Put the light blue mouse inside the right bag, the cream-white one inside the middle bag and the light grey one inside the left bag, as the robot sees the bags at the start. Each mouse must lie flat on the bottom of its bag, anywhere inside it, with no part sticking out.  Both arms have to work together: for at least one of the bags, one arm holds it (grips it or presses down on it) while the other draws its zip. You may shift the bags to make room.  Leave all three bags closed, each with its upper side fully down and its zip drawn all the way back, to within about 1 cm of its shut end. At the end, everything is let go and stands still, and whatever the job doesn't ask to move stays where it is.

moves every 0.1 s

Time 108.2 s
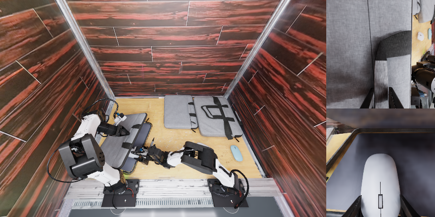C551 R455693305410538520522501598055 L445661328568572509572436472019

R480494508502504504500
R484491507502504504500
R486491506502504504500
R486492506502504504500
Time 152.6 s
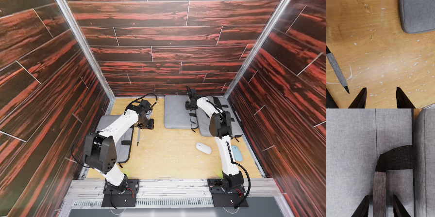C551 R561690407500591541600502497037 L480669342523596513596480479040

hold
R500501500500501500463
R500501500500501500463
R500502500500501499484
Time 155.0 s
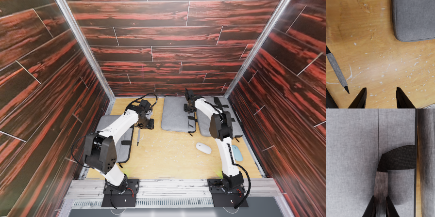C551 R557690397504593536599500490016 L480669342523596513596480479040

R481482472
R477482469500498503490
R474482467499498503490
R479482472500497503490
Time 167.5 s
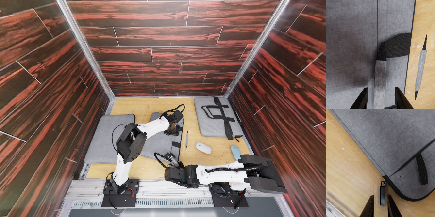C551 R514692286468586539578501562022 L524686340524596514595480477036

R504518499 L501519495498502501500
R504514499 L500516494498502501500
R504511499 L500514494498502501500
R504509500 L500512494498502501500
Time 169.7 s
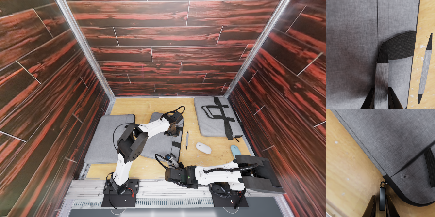C551 R515696285468587538578501563015 L524689340524596514595479475017

R497500505500500500495 L499504496498500501483
R496499503500500500487 L496506496499500502483
R496499501500500500488 L494508494498500502483
R496499500500500500492 L493510493
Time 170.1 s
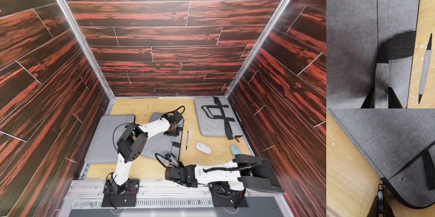C551 R515697286468587538578501563008 L524689340525596514595479475017

R496499501500500500492 L493510493
R496498501500500500492 L493510493
R496498500 L493511493498500503490
R497499500 L493510493497500503490
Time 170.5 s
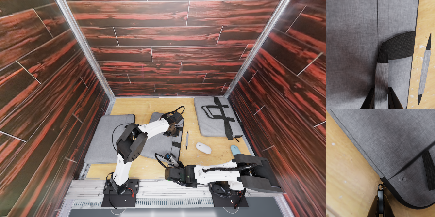C551 R515697286469587538578500563008 L524689340525596515595479475017

R497499500 L493510493497500503490
R498499500 L493511493497500503490
R498499500 L493511493497500503490
R498499500 L493511493497500503490
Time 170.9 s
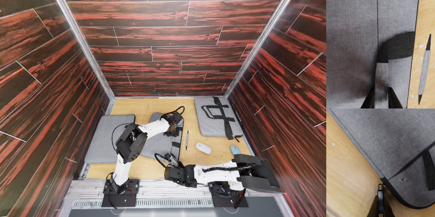C551 R515697286469587538578500563008 L524689340526595515594479475017

R498499500 L493510493497500503490
R498499500 L493510493497500503490
R498499500 L493511493497500503490
R498499500 L493511493497500503490
R498499501 L493510493497500503490
R498499501 L493510493497500503490
R498499500 L493511493496500503490
R504498499499499501492 L493510493496500503490
R510498497498498500492 L493510493496500503490
R515499496498497499492 L493510493496500503490
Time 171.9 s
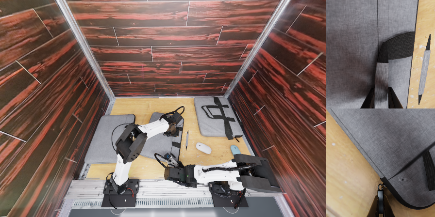C551 R515697286469587538577500564008 L524689340526595515594478475018

R520499495497495499492 L493511493496500504490
R524499493497495499492 L493510493496500503490
R525499492497496498492 L493510492496500503490
R526499492497496498492 L493511493496500504490
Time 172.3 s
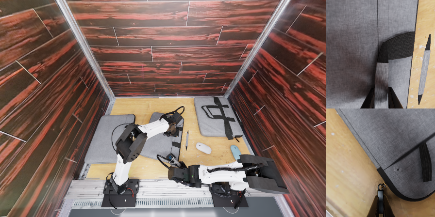C551 R519697285467587535573501568008 L524689340526595516594478475018

R526499492498496498492 L493511493496500504490
R529499493498496498492 L493511492496500504490
R529500494498496498492 L493511492496500504490
R529500498499494498492 L493511492496500504490
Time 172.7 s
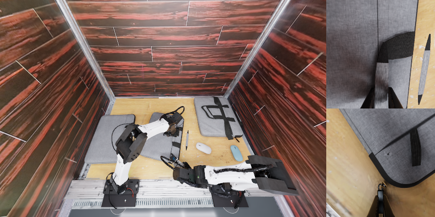C551 R524697284466588534571501570008 L524689340526595516594478475018

R528499500499492499492 L493511492496500504490
R527499503500490499492 L492511492496500504490
R525499505500489500492 L492511493496501504490
R522500507501488500492 L492511493496501504490
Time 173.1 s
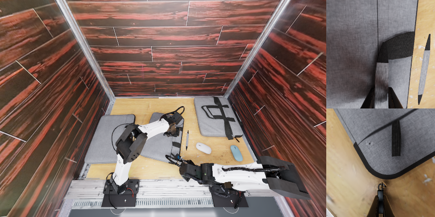C551 R532697286463588531566501575008 L525689340526595516595478476018

R519500508501487501492 L492511493496501504490
R517499510502487501492 L492510494497501503490
R515499511502487502492 L492510494497501503490
R511499512502487502492 L492510494497501504490
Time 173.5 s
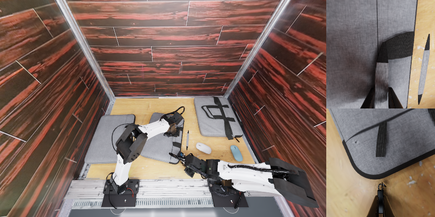C551 R536697290460587528559501581008 L525689340526595516595478476018

R509499513503487503492 L491510494497501504490
R506499515503485504492 L491510494497502504490
R505499517504484505492 L491510494497502504490
R505498521506483507492 L491510494497502504490
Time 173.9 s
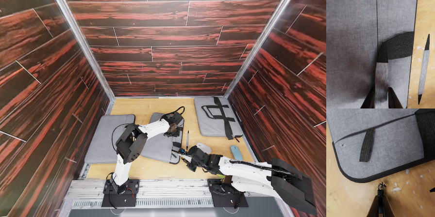C551 R538696298454585523549502587008 L525689340527595516595478476018

R504498524507482510492 L491510494497502504490
R505498526507481512492 L491510494497502504490
R505498527508481513492 L490510494497502504490
R506498525507482513492 L490510494497502504490
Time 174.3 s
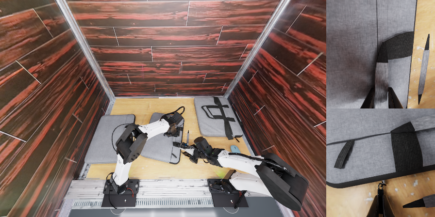C551 R540696308441578521536503593008 L525689340527595516595477476018

R506497524506485513492 L490510494497502504490
R507497523506488512492 L490510494496502504490
R507497523505491512492 L490510494496502504490
R508498523505493511492 L490510494497502504490
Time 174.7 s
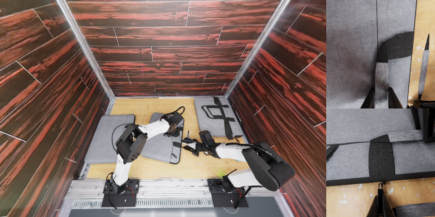C551 R541696318429568518527502596008 L525689340527595516594477476018

R508498525504495510492 L490510494496502504490
R509498525503496507492 L490510494496502504490
R509498526502498504492 L490510494497502504490
R510498527 L490510494497502504490
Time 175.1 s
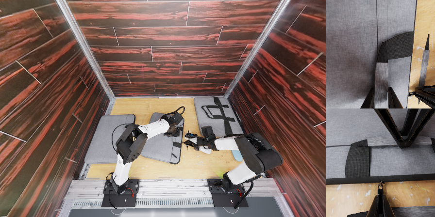C551 R543696327424562517523502597008 L525689340527595516594477476018

R510498528 L490510494496502504490
R511498530 L490510494496502504490
R511498531 L490510494496502504490
R512498531500501498492 L490510494496502504490
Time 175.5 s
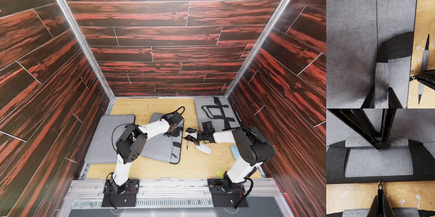C551 R545696337423562516522502598008 L525689340527595516594477476018

R512498531500501495492 L490510494496502504490
R513498532499501491492 L490510494496502504490
R514499532498502487492 L490510493496502504490
R515499533497502484492 L491510492496502505490
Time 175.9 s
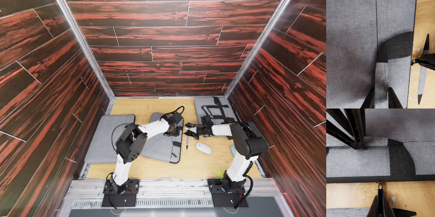C551 R546696345425565514520502598008 L525689341527595517595477477018

R517499533497503482492 L491510491496502505490
R518499533497503482492 L492510490496503505490
R519499531497502484492 L492510490496503505490
R516499520498502488492 L491510490496503505490
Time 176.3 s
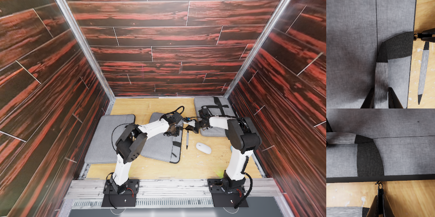C551 R549696357436576512521502598008 L525689341527595517595477477018

R516499516498501489492 L492510490496503505490
R515499514498500490492 L492510490496503505490
R515498516498500490492 L491510490496503505490
R514498511499501492492 L491510490496503505490
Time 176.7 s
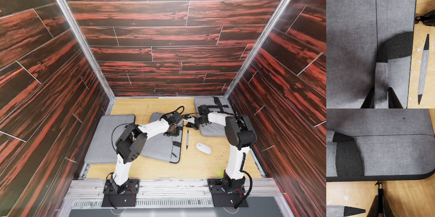C551 R551696363441580511520502598008 L525689341527595517595477477018

R513498507499500493492 L492510491496502505490
R512498505499499494492 L491510490496502505490
R512498507499499494492 L491510491496502505490
R512498507498499495492 L491510491496502505490
